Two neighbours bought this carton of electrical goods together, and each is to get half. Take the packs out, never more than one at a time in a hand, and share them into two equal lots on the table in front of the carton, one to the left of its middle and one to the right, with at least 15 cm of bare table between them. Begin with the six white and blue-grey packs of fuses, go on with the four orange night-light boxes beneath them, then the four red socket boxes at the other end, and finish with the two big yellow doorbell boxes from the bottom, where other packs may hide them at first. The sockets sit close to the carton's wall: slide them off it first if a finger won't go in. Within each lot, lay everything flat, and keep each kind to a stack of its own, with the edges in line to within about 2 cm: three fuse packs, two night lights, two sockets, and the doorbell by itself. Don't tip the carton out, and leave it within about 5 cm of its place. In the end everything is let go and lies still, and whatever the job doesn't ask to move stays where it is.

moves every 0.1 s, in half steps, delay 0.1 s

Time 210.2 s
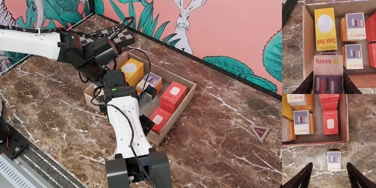C549 R497667366523592530578501437075 L465667409527588540579503439056

R554498662511488483500 L390488412507496490500
R533480690522486484500 L397508416507494495500
R522468702527488483500 L396530422509490500500
R513468697530490482500 L424546455509488505500
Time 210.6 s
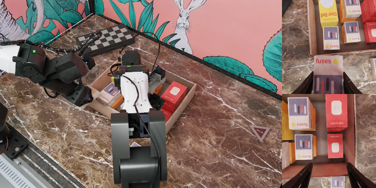C549 R505671390528591531580496440075 L448666392534586538577498436056

R513474685528492481500 L451550485509488505500
R512482640521496486500 L479532509510488503500
R511484603515498490500 L494514515510490498500
R512480554509500491500 L505498516511492497500
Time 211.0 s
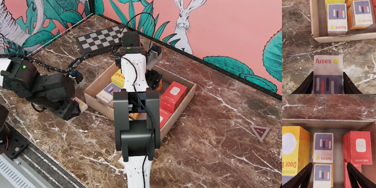C549 R505672417531586541582498443075 L439673386530587539579500438057

R513476527506500492500 L503498515511494497500
R513478509504500493500 L501500514510496498500
R511480508505500496500 L501500514509498500500
R510478510505500496500 L499502511509498500500
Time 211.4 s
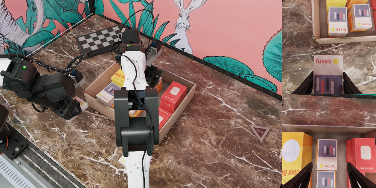C549 R505672421532585542582497443075 L440673386531586540580499440057

R510478512505502496500 L498502508506498501500
R510480512506502497500 L497504505
R505488507
R504502502
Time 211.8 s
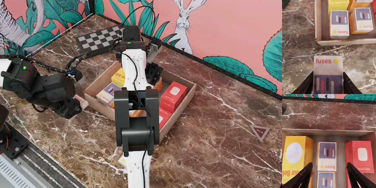C549 R506669422533584544582498443075 L440672388531585543581501441057

hold
hold
hold
hold
hold
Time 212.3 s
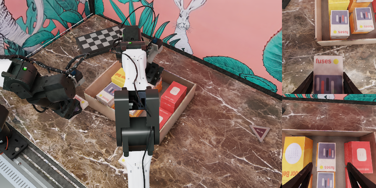C549 R507669422534583544582497442075 L440673388531585544581501441057

R500504500
R499504497
R499506497
R499504497
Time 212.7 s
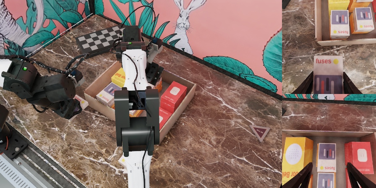C549 R507669422534583544582498442075 L440673388531585544581501441057

hold
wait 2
R500518513 L502520501
R501538528500502500500 L503542504
R502556530 L506568506
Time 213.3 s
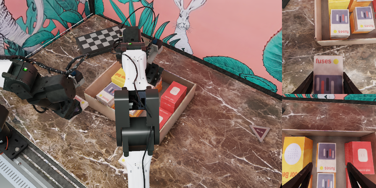C549 R507670422534583544582497442075 L439675388530585544581502441056

R503560529 L513576509
R501540519 L521566507499502493500
R501524514506502501500 L526552507498502490500
R500514509 L528530506499502488500
